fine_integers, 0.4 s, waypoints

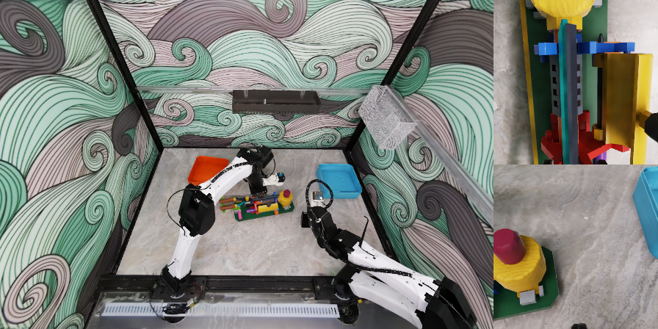R 269 -205 136, 86 0 -51, 0 -100 0, 0. L 333 -6 139, 1 -24 -97, -98 -19 4, 28. Camera -135 54 887, 65 0 -76, 1 -100 1
26944,-20506,13552,-27253,-19,-15612,0,33288,-625,13944,22787,-18783,2339,2846

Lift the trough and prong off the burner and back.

26941,-20508,13545,-27231,-46,-15613,0,33397,-345,14993,22872,-18661,2663,2860
